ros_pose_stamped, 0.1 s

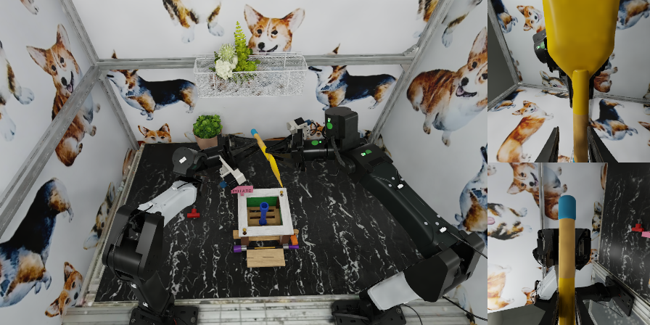R 319 -18 395, 20 95 -25, 0 -25 -97, 16. L 349 24 393, 7 -96 27, 3 -27 -96, 28. Camera -130 61 891, 64 -1 -76, -3 -100 -1
right_pose: {position: {x: 0.3186, y: -0.0182, z: 0.3952}, orientation: {x: -0.787, y: 0.060, z: -0.078, w: 0.609}}
right_gripper: {position: 0.0155}
left_pose: {position: {x: 0.3489, y: 0.0242, z: 0.3927}, orientation: {x: -0.019, y: 0.602, z: -0.798, w: 0.031}}
left_gripper: {position: 0.0284}

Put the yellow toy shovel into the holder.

right_gripper: {position: 0.0000}
left_pose: {position: {x: 0.3461, y: 0.0351, z: 0.3816}, orientation: {x: -0.021, y: 0.611, z: -0.791, w: 0.019}}
left_gripper: {position: 0.0282}
